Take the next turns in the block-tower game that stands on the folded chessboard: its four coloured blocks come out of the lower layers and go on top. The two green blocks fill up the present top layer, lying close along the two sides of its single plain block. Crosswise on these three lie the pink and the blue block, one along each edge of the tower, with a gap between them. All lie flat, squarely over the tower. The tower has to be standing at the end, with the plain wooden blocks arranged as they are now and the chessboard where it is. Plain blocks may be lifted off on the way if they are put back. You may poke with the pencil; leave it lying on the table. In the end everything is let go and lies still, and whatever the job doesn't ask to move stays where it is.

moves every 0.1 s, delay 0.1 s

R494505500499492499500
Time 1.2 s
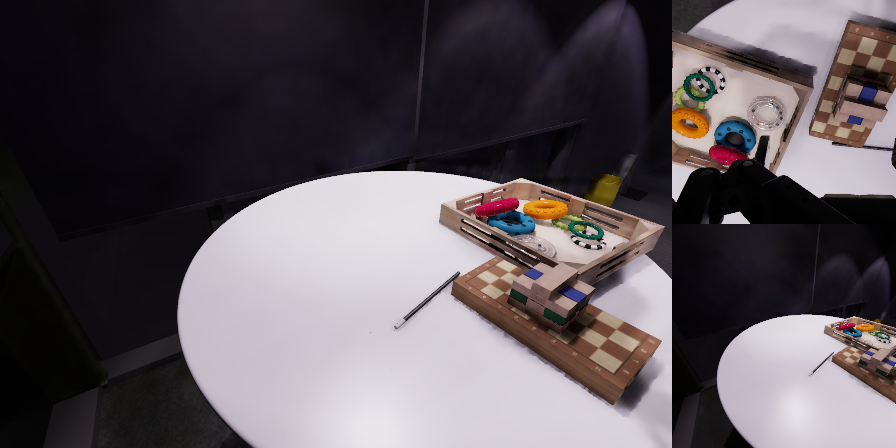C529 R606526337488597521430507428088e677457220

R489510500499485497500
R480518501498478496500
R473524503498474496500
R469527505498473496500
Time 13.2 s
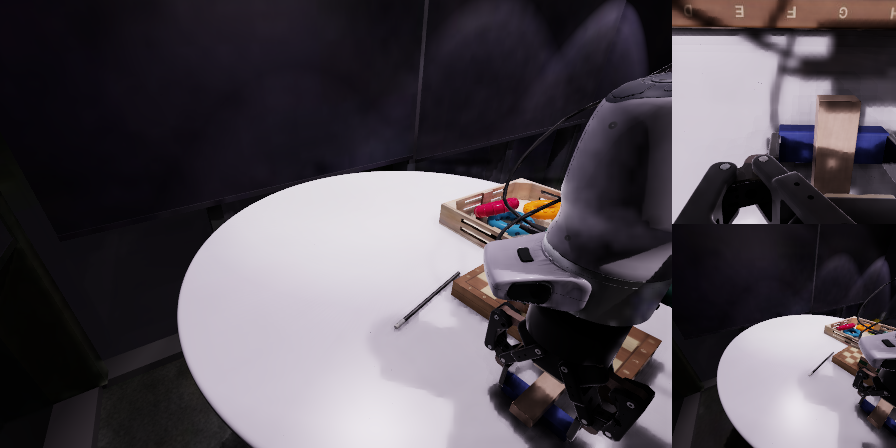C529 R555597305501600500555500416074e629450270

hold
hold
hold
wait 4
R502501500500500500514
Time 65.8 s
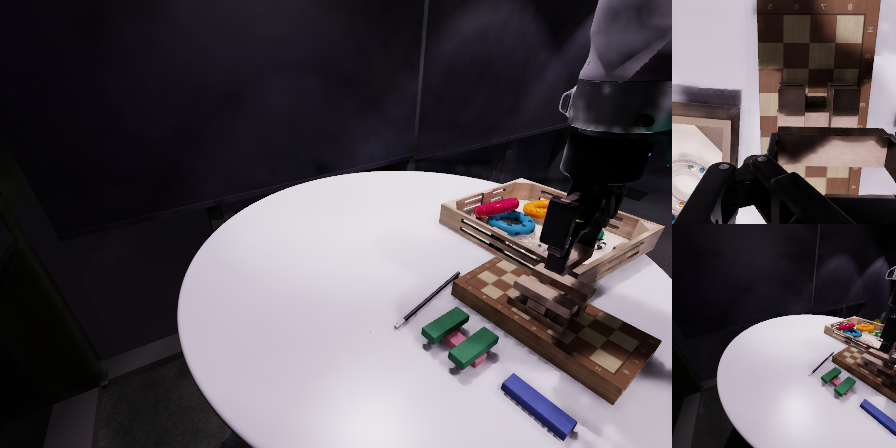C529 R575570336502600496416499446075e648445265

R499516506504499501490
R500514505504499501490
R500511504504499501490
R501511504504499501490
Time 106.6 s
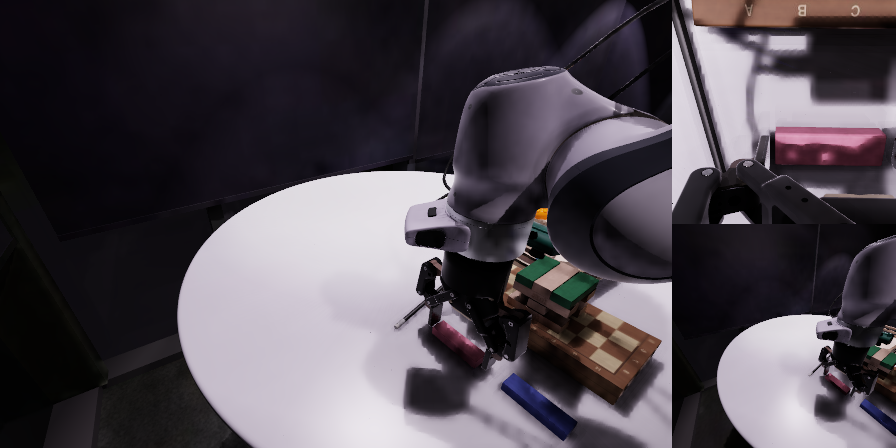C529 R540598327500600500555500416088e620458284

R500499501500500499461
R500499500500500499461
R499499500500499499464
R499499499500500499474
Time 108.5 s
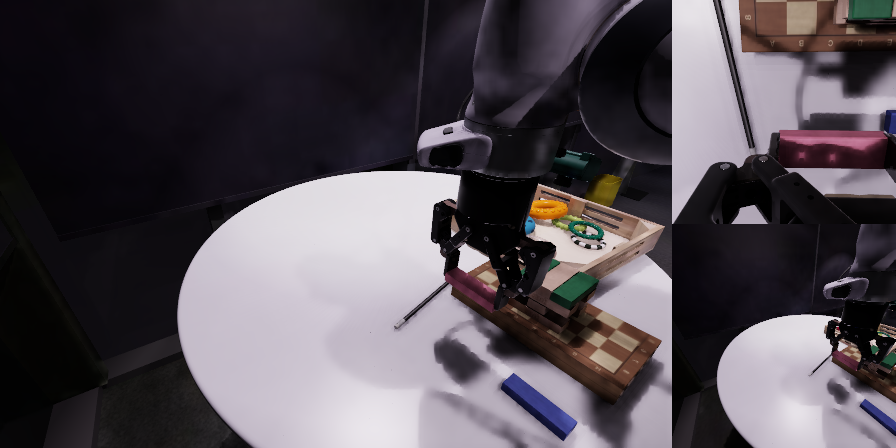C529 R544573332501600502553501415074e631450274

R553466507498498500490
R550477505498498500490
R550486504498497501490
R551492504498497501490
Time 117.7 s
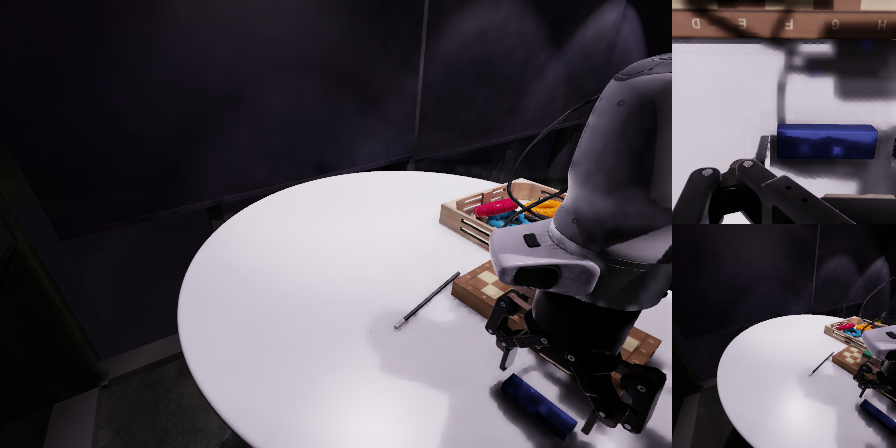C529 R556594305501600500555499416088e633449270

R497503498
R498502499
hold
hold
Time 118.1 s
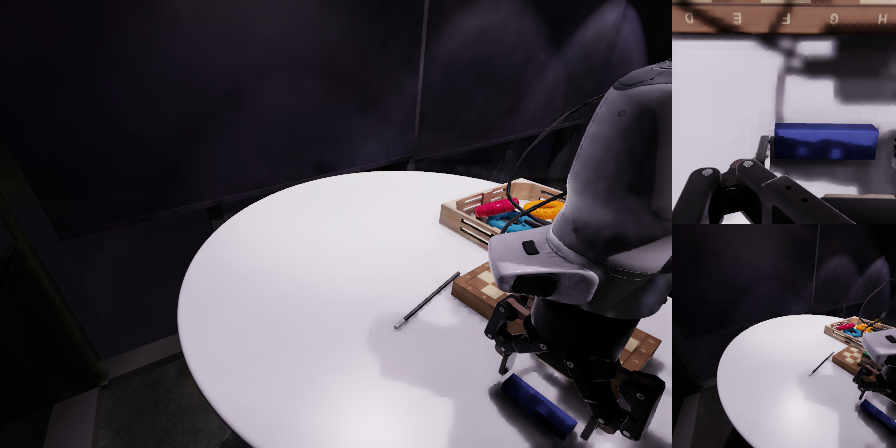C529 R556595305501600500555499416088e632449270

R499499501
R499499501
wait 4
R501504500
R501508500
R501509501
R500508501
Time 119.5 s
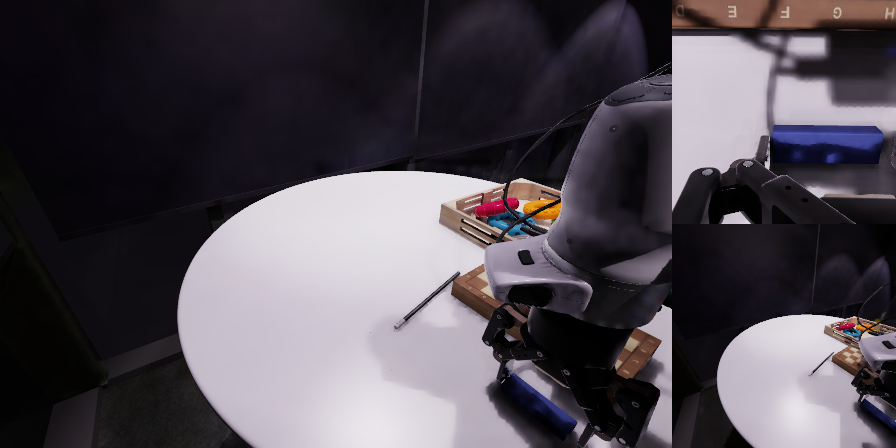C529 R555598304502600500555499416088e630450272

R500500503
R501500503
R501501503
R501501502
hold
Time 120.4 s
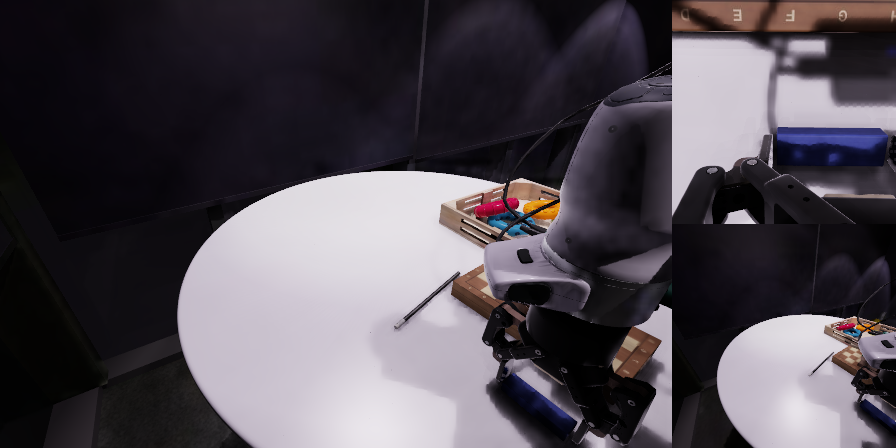C529 R555598305501600500555499416079e630450272

R501500500500499500474
R501500499500499500475
R501500499500499500475
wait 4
R502490499
R502480499
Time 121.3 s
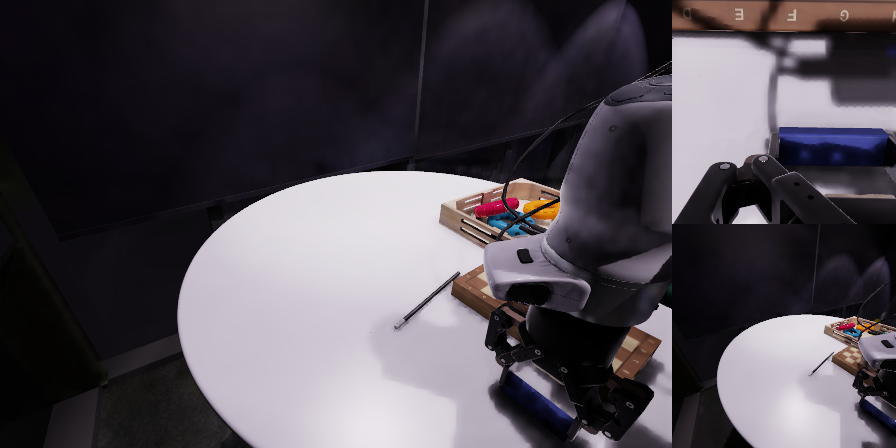C529 R555598305501600500555500417074e630450272

R503457502
R504436504
R508421509
R510414512
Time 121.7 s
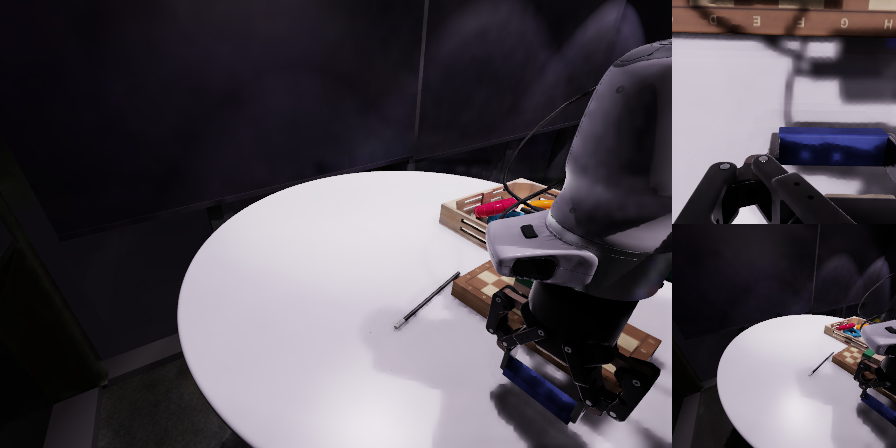C529 R555589307501600501556500417074e635448267

R516418520
R521424528
R523443534
R523460536497502500490
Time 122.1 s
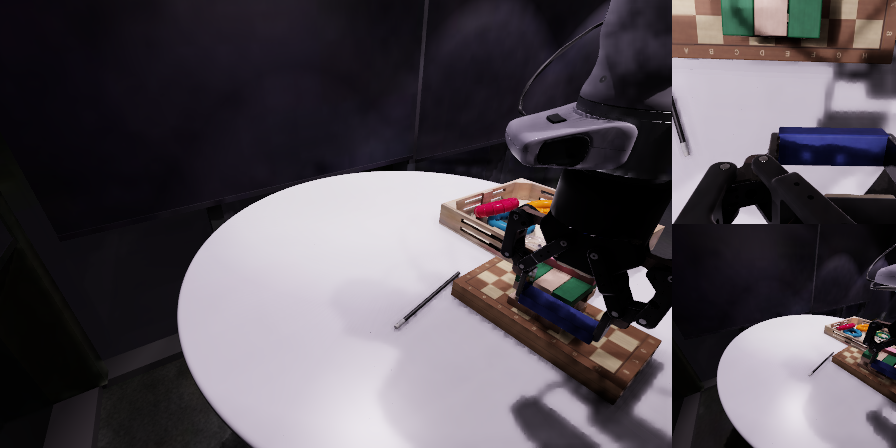C529 R559567315501600503556502417074e647445257

R522474535497501500490
R515485522496501500490
R513497521496500499490
R512506523497500499490
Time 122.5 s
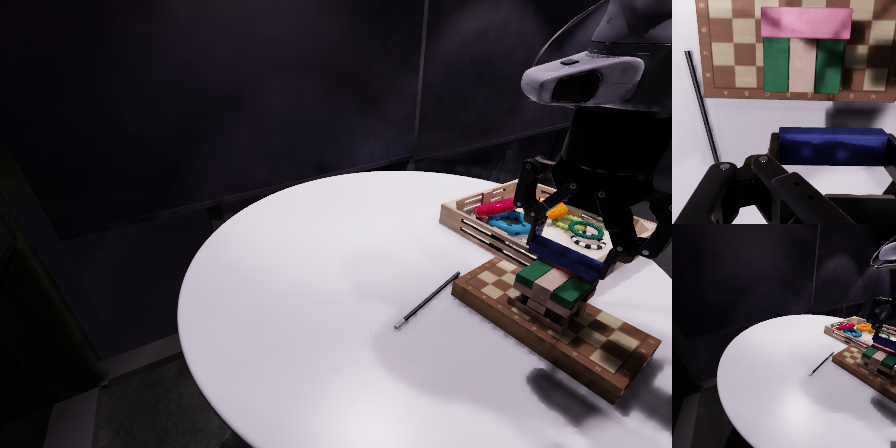C529 R565560326500600503555503417074e650445256

R513513526497500499490
R509511523
R502516517
R497518509
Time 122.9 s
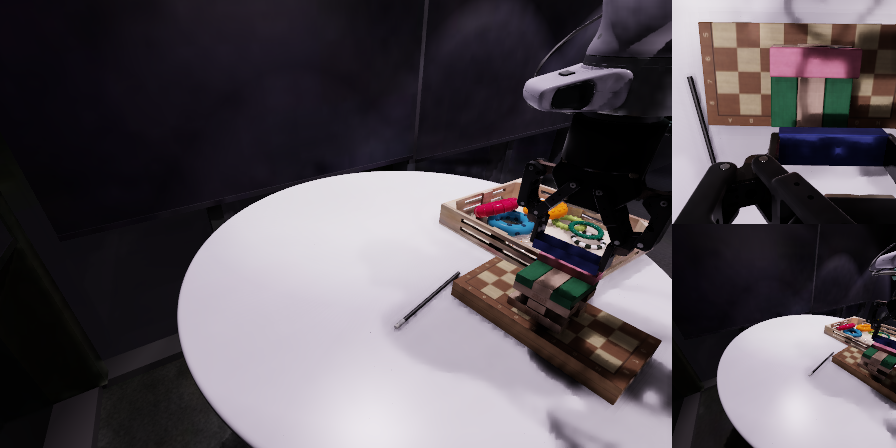C529 R570564333501600501555500416074e649445259

R494519504
R495518503
R496512502
R497510501
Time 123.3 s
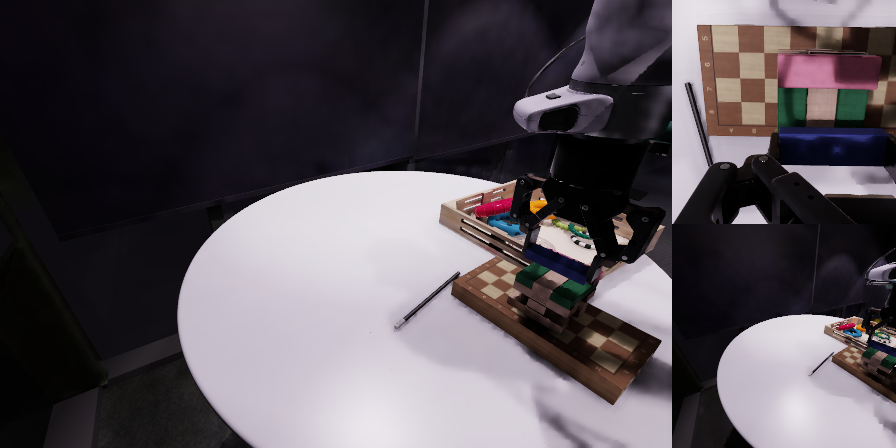C529 R570569334501600500555500417074e646445263

R498508500
R499508500
R499509500
R499510500
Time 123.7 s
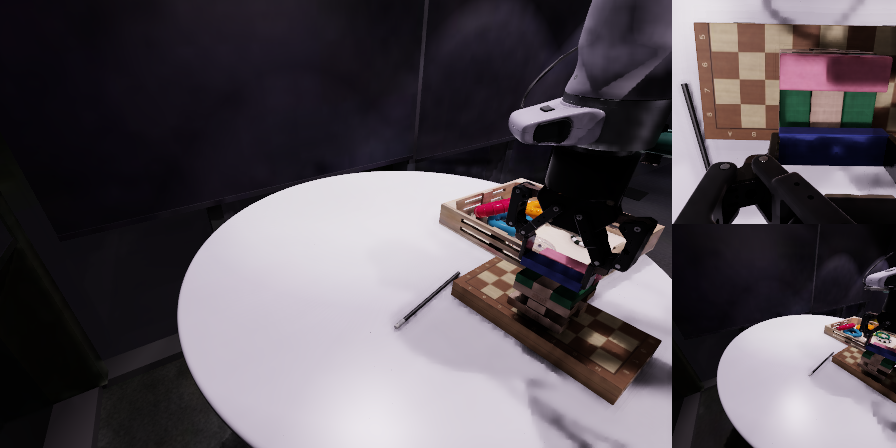C529 R569572334501600500556500417074e644446265

R499510500
R499507500
R500504500
hold
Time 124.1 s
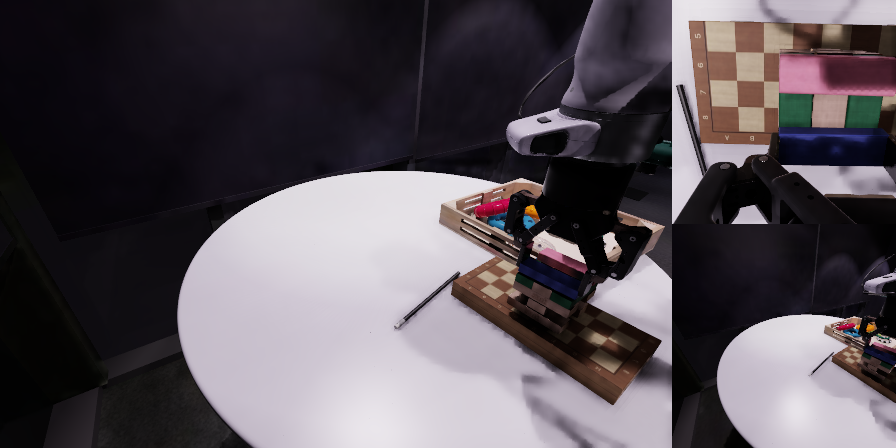C529 R569575334501600500556500417074e643446266

hold
hold
hold
R500499500500501500514
R500499500500501500514
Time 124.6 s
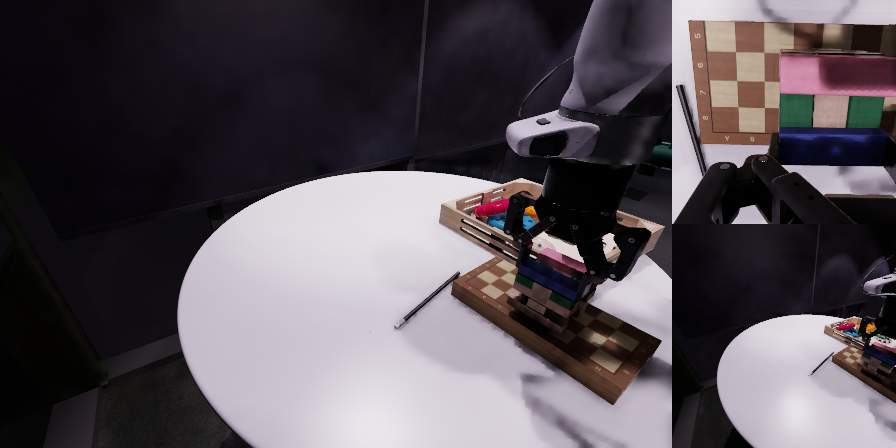C529 R569575334501600500556500417074e643446266

R500499500500501500514
R500499499500501500506
hold
hold
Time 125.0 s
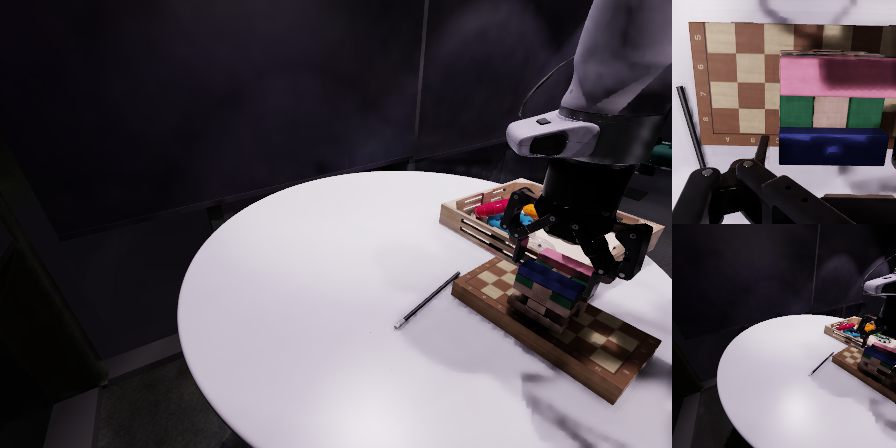C529 R569575334501600500555500417088e643446266

hold
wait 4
R499489499
R500479499
R500462499
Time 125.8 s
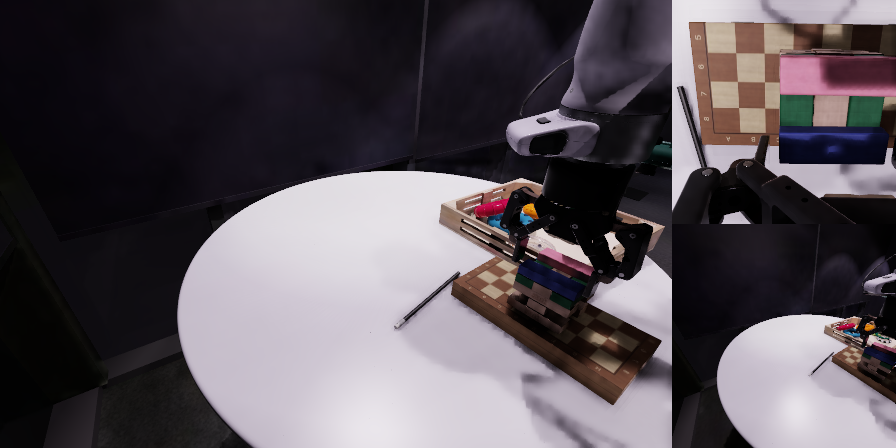C529 R569575335500600501555500416088e644446265

R501449498
R501447498
R500451497
R499468496
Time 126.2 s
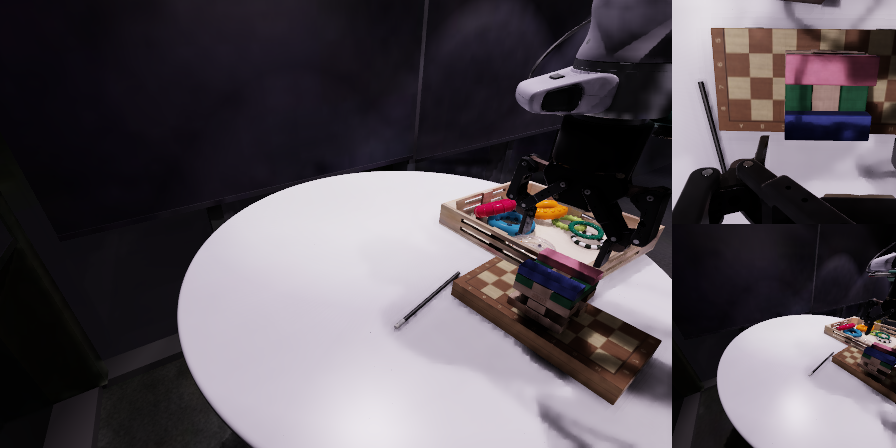C529 R569562335500600503555502416088e648445260

R499483495497500500500
R498493495496500500500
R498498495496500499500
R498498495496499499500
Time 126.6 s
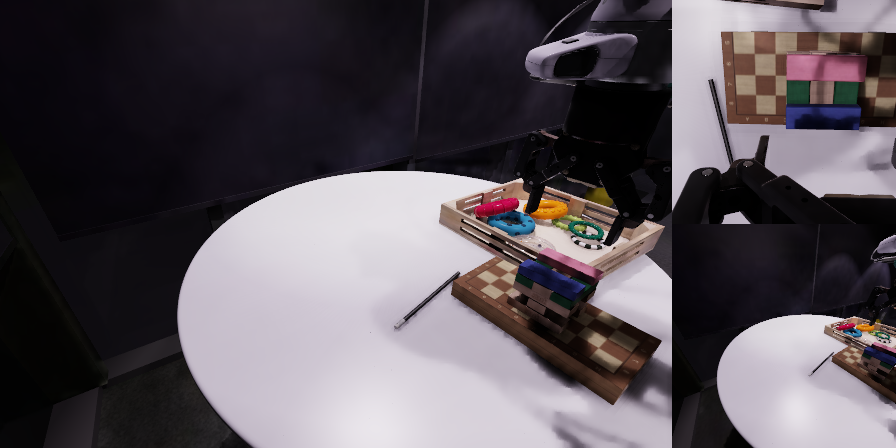C529 R570557335500600504554503416088e651445257

R497498495496499499500
R496498497497499500500
R496499498
R497500500
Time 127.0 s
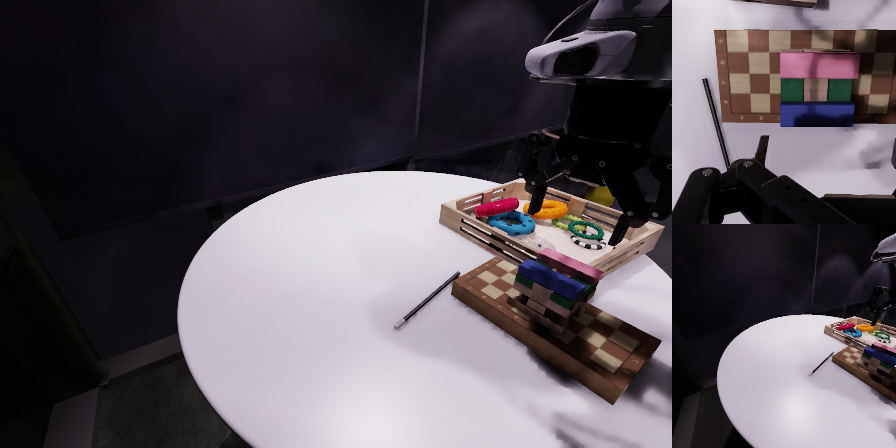C529 R570556334501600501554501416088e650445257

R498501500
R498502501
hold
hold
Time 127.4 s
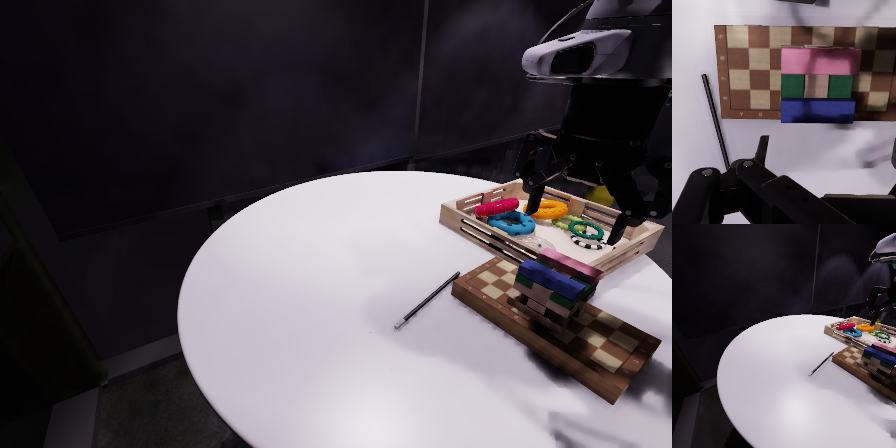C529 R569556334501600500555500417088e650445258

hold
hold
hold
hold
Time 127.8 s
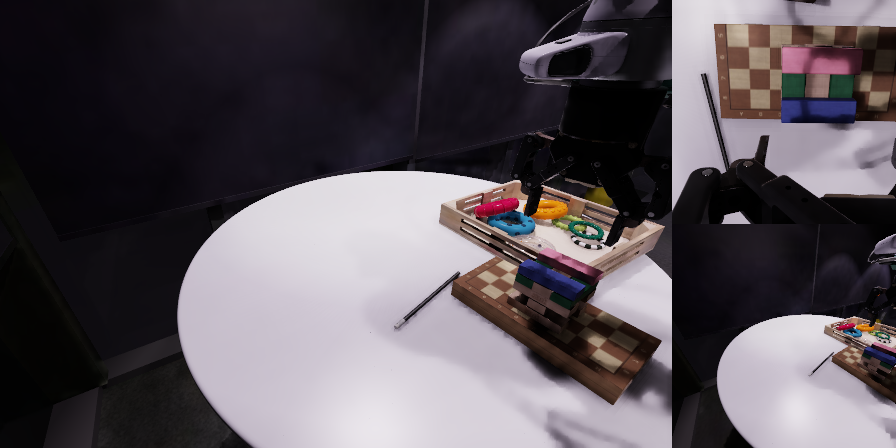C529 R569556334501600500555500417088e650445258

hold
hold
hold
hold
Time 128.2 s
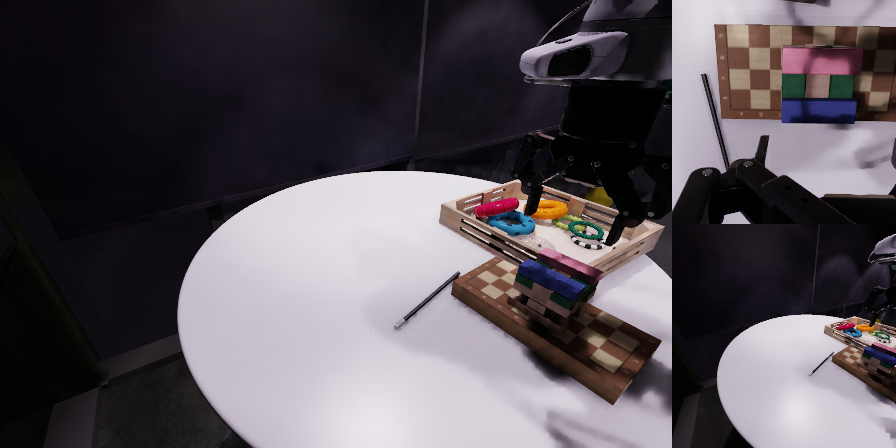C529 R569556334501600500555500417088e650445258

hold
hold
hold
hold
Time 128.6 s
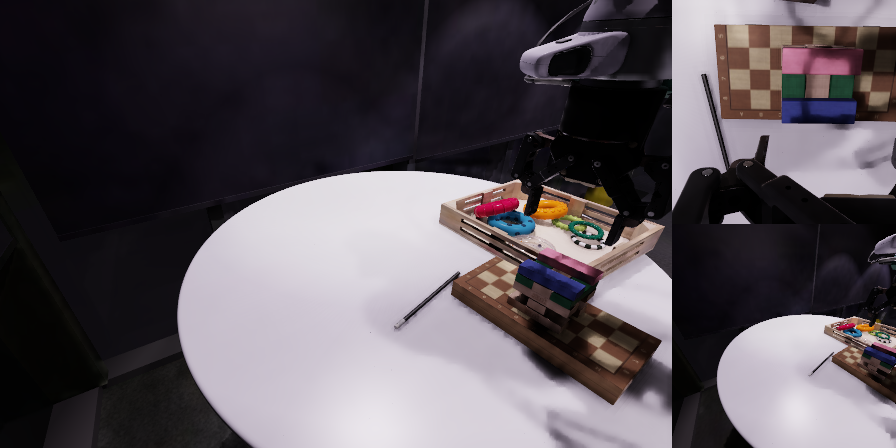C529 R569556334501600500555500417088e650445258

hold
hold
hold
hold
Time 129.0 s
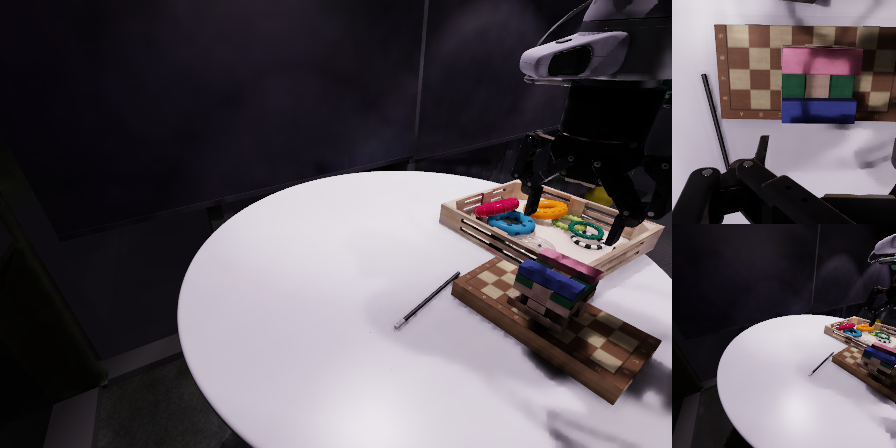C529 R569556334501600500555500417088e650445258

done
